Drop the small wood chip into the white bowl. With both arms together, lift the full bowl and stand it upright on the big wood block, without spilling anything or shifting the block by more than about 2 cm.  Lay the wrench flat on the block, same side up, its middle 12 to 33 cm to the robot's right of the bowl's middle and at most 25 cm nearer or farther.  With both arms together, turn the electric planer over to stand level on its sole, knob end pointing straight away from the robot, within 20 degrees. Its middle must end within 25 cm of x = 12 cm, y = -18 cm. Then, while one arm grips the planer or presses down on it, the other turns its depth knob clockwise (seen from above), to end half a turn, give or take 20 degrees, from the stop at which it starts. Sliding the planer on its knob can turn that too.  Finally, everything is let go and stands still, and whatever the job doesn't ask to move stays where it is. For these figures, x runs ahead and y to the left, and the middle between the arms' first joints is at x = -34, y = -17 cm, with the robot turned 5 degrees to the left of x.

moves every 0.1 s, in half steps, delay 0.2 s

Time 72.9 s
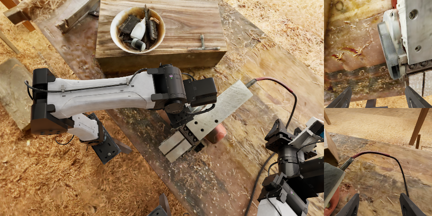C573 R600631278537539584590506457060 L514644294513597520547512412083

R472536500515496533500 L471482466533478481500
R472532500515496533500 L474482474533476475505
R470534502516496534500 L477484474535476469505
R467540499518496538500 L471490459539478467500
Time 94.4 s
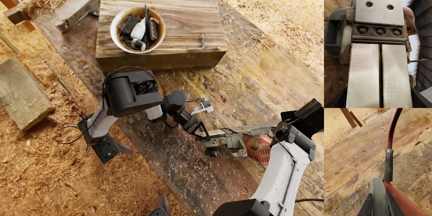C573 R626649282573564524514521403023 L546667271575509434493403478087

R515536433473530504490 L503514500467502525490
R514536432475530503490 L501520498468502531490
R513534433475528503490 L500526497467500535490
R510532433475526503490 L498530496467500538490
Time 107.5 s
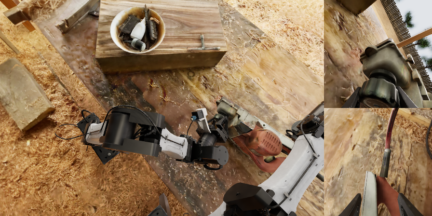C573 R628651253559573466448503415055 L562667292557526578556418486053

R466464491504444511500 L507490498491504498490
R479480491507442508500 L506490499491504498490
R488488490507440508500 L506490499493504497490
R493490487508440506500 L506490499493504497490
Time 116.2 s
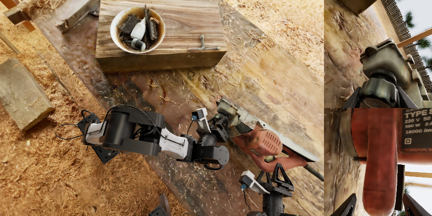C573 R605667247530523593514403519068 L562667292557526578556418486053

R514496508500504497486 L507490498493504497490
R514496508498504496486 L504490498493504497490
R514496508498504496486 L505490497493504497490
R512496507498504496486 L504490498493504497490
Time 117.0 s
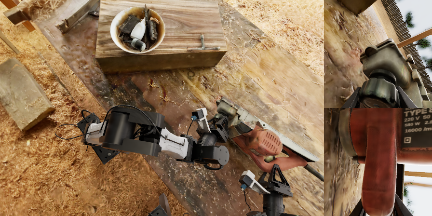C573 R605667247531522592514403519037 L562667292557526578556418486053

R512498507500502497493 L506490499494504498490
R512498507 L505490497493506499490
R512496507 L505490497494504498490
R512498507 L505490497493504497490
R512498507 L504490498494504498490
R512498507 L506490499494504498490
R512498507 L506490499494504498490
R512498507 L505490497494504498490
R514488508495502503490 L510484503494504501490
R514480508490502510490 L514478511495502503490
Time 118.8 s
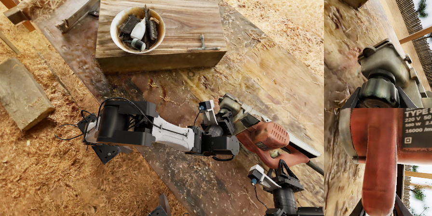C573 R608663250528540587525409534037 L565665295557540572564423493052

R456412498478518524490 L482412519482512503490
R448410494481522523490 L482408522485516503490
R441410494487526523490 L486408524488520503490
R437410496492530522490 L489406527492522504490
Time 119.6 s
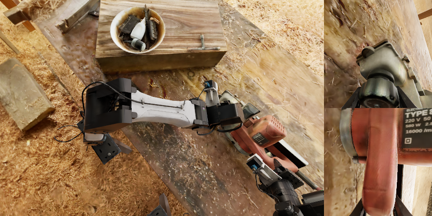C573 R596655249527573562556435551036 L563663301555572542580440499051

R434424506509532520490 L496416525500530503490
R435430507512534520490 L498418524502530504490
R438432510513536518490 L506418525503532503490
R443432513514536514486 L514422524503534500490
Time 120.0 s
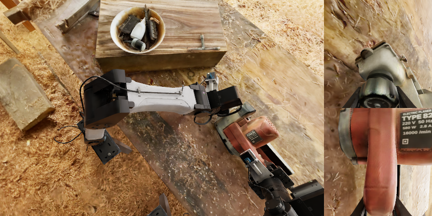C573 R585653248525581553572448546034 L559663304550582526586450491051

R445428520517534511493 L520424526504534498490
R445428527521534509493 L520424529504534495490
R440428534525534510493 L517426529505534497490
R434428537528534510490 L515428530505534497490
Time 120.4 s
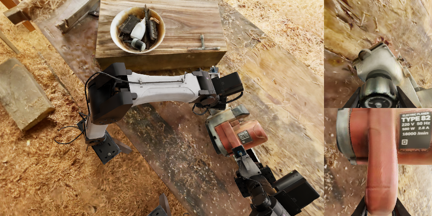C573 R573655247519588544587464534034 L555664306541590513590462478051

R433430541532534511490 L515428530505534497490
R432430546535532510490 L515428530507534495490
R433428549537532509490 L513426528507532495490
R432424553539532509490 L513426528506530492490
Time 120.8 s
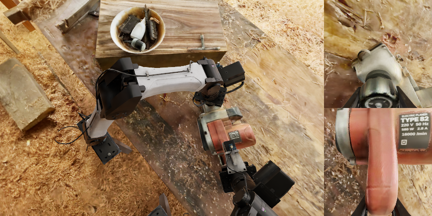C573 R561656248515591539596477518033 L552666309530595503589473463051

R432422556542534508490 L513422528506530492490
R434420557543534507490 L514418527508530491490
R435416558546534504490 L516416525508528491490
R437418560547534502490 L518410522508528486490
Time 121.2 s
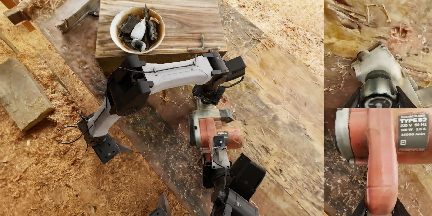C573 R547658249510592538599489499033 L548668311517598497583484447051

R439418564550536502490 L518410519510528488490
R439418566551538500490 L518410519511528486490
R442418569552538499490 L519410518513528484490
R441420570552540499490 L519410515515530484490
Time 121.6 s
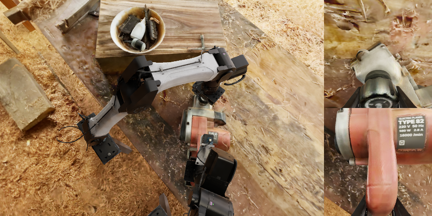C573 R534659251511592539598497480033 L546669312507600493572490431051

R442422572552540499490 L518412509515530484490
R441424573554542500490 L518414507517532485490
R443424575551544500490 L522414502518534484490
R444426576552546499490 L525414497519536482490
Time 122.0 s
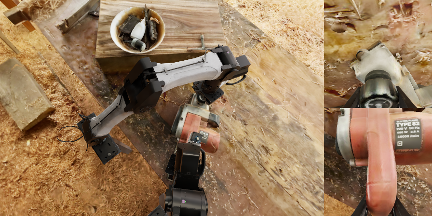C573 R522659255516590541592501462033 L544669312499600493558495419051

R445426579551548500490 L526416493519536482490
R442428579552548503490 L520418488518538484490
R458430571547536505490 L518418491515528484490
R457440566543532507490 L512430489514524486490
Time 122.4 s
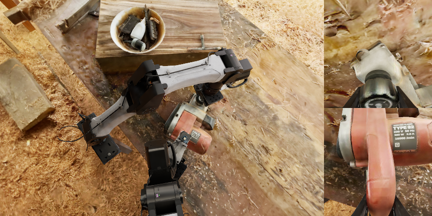C573 R513659259527586544583502445033 L544670311495600495543498410051

R457450560541528510490 L508440486513522487490
R452456559540528511490 L504446483513522490490
R459458554538522513490 L498448483512518492490
R467468545533516513490 L501456480509512492490
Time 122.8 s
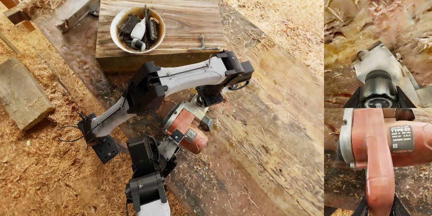C573 R508659262535583544576502435033 L545670311495600498532500405050

R472474541530514514490 L500462477506510492490
R472480539527512514490 L502468476505508494490
R474486536526512516490 L503472474505506494490
R474490533524512514490 L503476471502506494490
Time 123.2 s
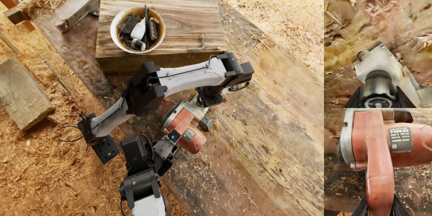C573 R507659262538581544574502433033 L545670311495600499528501404050

R475496531522512515490 L505482468502506494490
R475500528522512515490 L506486467501506496490
R475500528522512515490 L505486468501506496490
R476500530520512516490 L505486468500506497490
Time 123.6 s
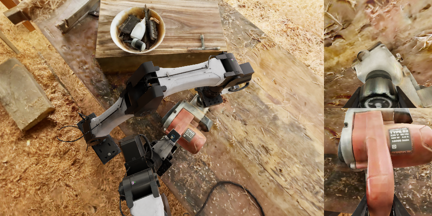C573 R507658262539580545574502432033 L545670311496600500528501404050

R475500528520512516490 L505486468500506497490
R476500530520510516490 L505486468500506497490
R476500530520510516490 L505486468500506497490
R476500530520510516490 L505486468500506497490
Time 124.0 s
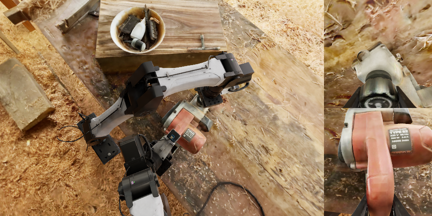C573 R507658262540580545573502432033 L545670311496600500528501404050

R476500530520512516490 L505486468500506497490
R476500530520512516490 L505486468500506497490
R476500530520510516490 L504486470500506497490
R476500530520510516490 L504486470
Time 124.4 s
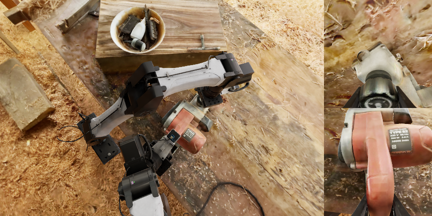C573 R507658262540580545573502432033 L545670311497600500528501404050

R476500530520510516490 L504486470
R476500530520510516490 L504486470
R476500530520510516490 L504486470
R483500525517508511490 L502484476
R488500518514508508490 L499482482500502497490
R490502515511506506490 L498480486
R494502511507504503490 L496478489
R498502506504502501490 L495476493498500499490
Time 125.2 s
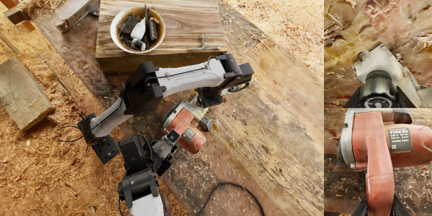C573 R507658263540580545573502432033 L545670311497600501528502404050

R503504503501500498490 L494474498
R503504503 L494472498
R502504501 L497472497498500496525
R499504502 L497472497498500496525
R499504502 L496474499500498497516
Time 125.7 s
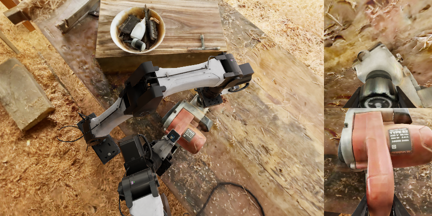C573 R507658263540580545573502432033 L545670311497600501527502404054

L492472501
L490472502
R500504503 L489472504
L489472504500452500500
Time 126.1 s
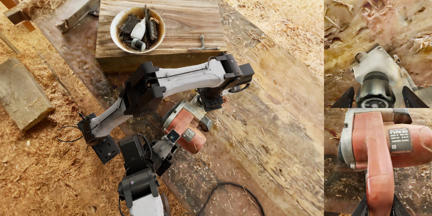C573 R507658263540580545573502432033 L546670310498600500527501404074

L489474504500408500500
L489472504500370500500
L489472504500350500500
R499504502 L488472506500340500500
L488474506500336500500
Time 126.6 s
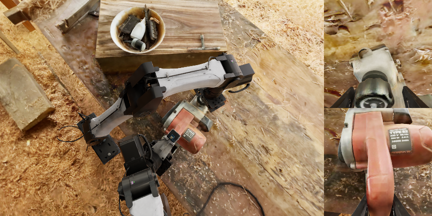C573 R507658263540580545573502432033 L546670309498600500554501416074

L488472506500334500500
L488474506500332500500
L487474507500376500500
L484474507502420501500
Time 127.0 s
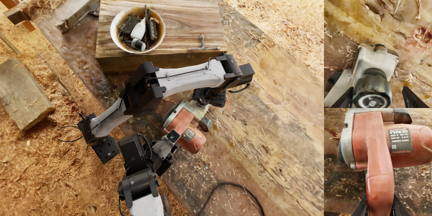C573 R507658263540580545573502432033 L547670309499600498599500483074

R500504503 L482474506502456501500
R502504501 L481474505502474504500
L478474505502484504500
R500504503 L478474505502488504500
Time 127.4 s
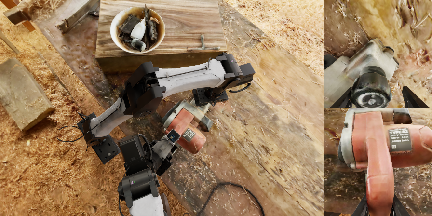C573 R507658263540580545573502432033 L548669309501600499598499522074

R499504502 L478476505502492504500
R499504502 L478476505502492504500
L478476505502494504500
R500504503 L478476505502494504500
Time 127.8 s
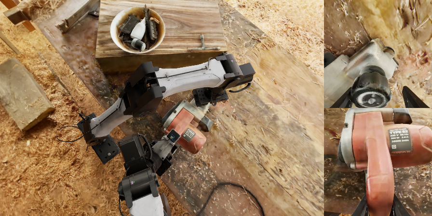C573 R507658263540580545573502432033 L548669309501600499597499525074

L478476505502494504500
R500504503 L478476505502494504500
L476476504501494506500
L476478504501494506500
L480486502501496506500
L485494503501496506500
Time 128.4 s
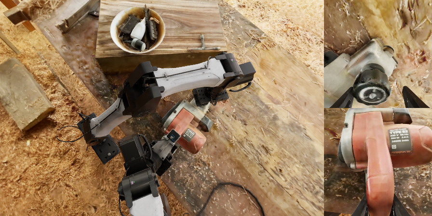C573 R507658263540580545573502432033 L547668309502600499597499525074

L486496502501498506500
L486496502
R499504502 L488496503
L486496504
R499504502 L486496504
L488496503
L488496503
R502504501 L488496503
L489496504
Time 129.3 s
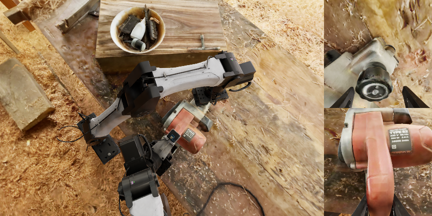C573 R507658263540580545573502432033 L547667309501600499597499526074

R500504503 L492496504
R500504503 L492496504
L493496505
L495496506
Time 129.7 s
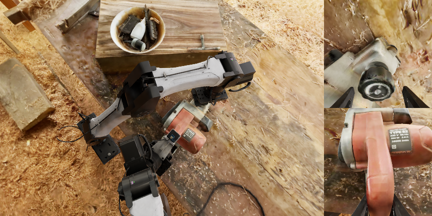C573 R507658263540580545573502432033 L546667308500600498597500526074

R499504502 L495496506
R499504502 L494500511
L493504515
L492506519503498503500
R500504503 L491510524
L492514527503500505500
L492514527
L494514521
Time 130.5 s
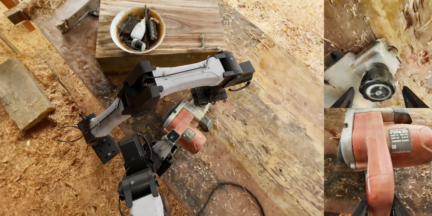C573 R507658263540580545573502432033 L545667309500600498596501527074

L495514516
L496514515502502504494
L496514515502502504494
L496514515502500504489
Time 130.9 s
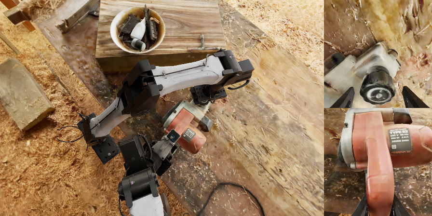C573 R507658263540580545573502432033 L545667310500600499596501527073

L496514515502500504489
L496514515502500504489
L496514515502500504489
L496514515502500504489
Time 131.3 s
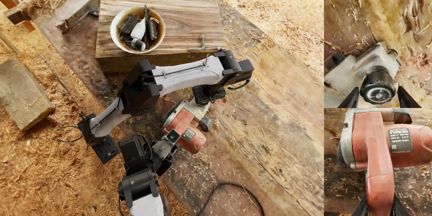C573 R507658263540580545573502432033 L545667310500600499596501527060

L497514516502500504489
L499514514502500504494
L499514514502500504494
L499514514502546504494
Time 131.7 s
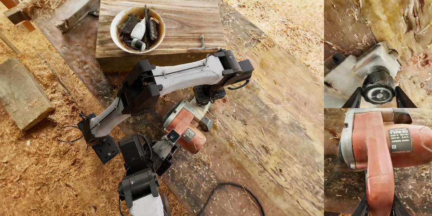C573 R507658263540580545573502432033 L545667310499600499596501527052

L499514514502592504504
L499514514502628504500
L497514513502646504500
L497514513502656504500
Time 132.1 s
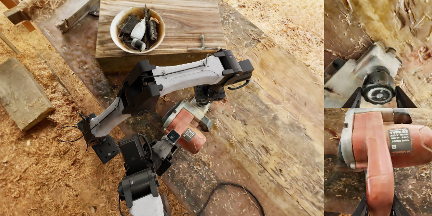C573 R507658263540580545573502432033 L545667310499600499600501504052

L497514513502660504500
L497514513502664504500
L496514515502664504500
L496514515502666504500
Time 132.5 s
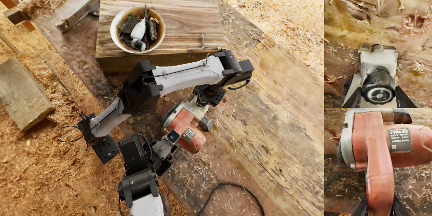C573 R507658263540580545573502432033 L545667310499600499577500436052

L496514515502666504500
L496514515502666504500
L496514515502664504500
L496514515502664504500
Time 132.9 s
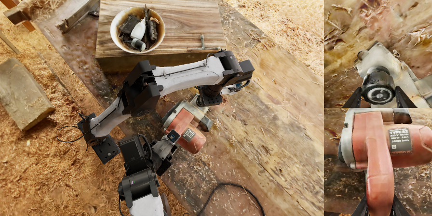C573 R507658263540580545573502432033 L545667311499600500507500400052

L496514515502664504500
L496514515502664504500
L496514517500664503500
L496514517500620503500
